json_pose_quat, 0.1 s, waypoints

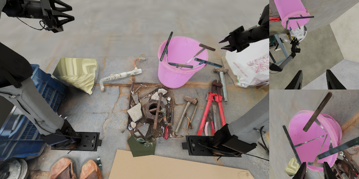R 489 -433 447, 55 21 -81, -64 -52 -57, 32. L 466 303 633, 43 -84 -33, 87 28 41, 44. Camera -13 10 863, 47 5 -88, 3 -100 -4
{"right": {"position": [0.489, -0.433, 0.447], "rotation": [0.233, -0.846, 0.433, -0.208], "gripper": 0.032}, "left": {"position": [0.466, 0.303, 0.633], "rotation": [0.547, 0.569, 0.586, -0.184], "gripper": 0.044}}

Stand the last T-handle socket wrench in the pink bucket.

{"right": {"position": [0.479, -0.432, 0.451], "rotation": [0.227, -0.850, 0.430, -0.203]}, "left": {"rotation": [0.548, 0.568, 0.585, -0.185]}}
